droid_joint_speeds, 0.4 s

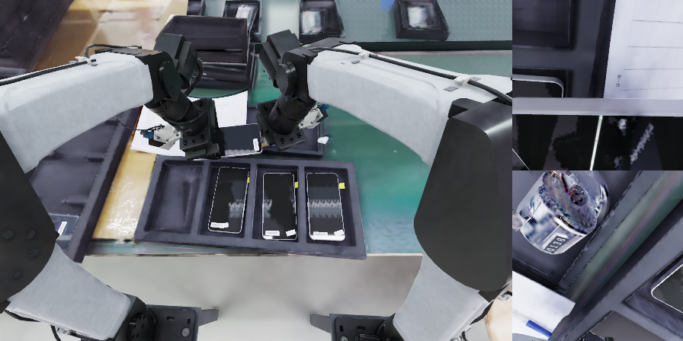R joints 27 114 90 -52 -11 89, 375 0 97, 14 28 -95, -85 -45 -26, 11. L joints -9 103 76 -49 15 -109, 372 122 98, 19 -29 -94, 98 15 15, 76. Camera 50 2 551, 48 4 -88, 4 -100 -3

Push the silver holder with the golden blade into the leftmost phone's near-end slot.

[0.01, 0.00, -0.01, -0.03, -0.02, 0.57, 1.00, 0.00, 0.00, 0.00, 0.00, 0.00, 0.00, 0.35]
